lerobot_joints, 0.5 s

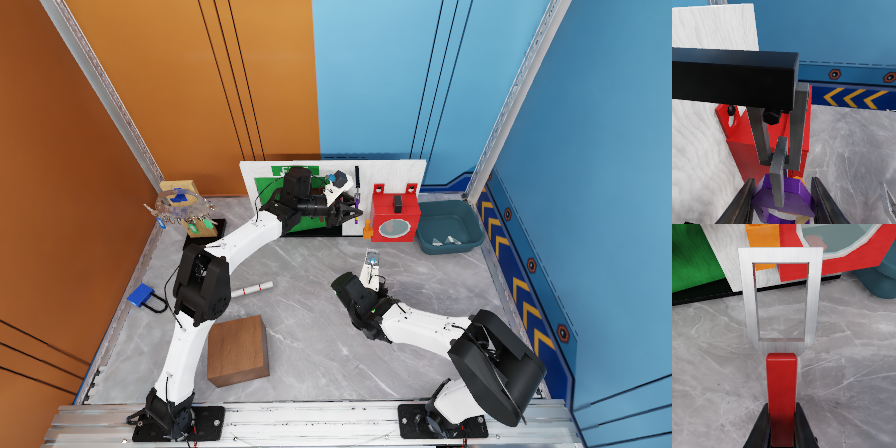R joints 44 84 39 -4 41 41, 321 -149 102, 81 -13 -57, -19 -98 -5, 16. L joints -31 134 117 -3 48 16, 481 -123 232, 16 -96 -24, -99 -16 -1, 41. Camera -123 -69 888, 64 0 -77, -1 -100 -1
{"right_j1.pos": 43.8, "right_j2.pos": 83.6, "right_j3.pos": 39.2, "right_j4.pos": -3.9, "right_j5.pos": 41.0, "right_j6.pos": 41.0, "right_grip.pos": 16, "left_j1.pos": -30.8, "left_j2.pos": 133.8, "left_j3.pos": 117.0, "left_j4.pos": -3.2, "left_j5.pos": 48.3, "left_j6.pos": 15.5, "left_grip.pos": 43}

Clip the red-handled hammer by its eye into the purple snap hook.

{"right_j1.pos": 40.6, "right_j2.pos": 88.6, "right_j3.pos": 41.4, "right_j4.pos": 14.0, "right_j5.pos": 35.6, "right_j6.pos": 22.5, "right_grip.pos": 0, "left_j1.pos": -30.8, "left_j2.pos": 133.9, "left_j3.pos": 117.0, "left_j4.pos": -3.2, "left_j5.pos": 48.3, "left_j6.pos": 15.5, "left_grip.pos": 32}
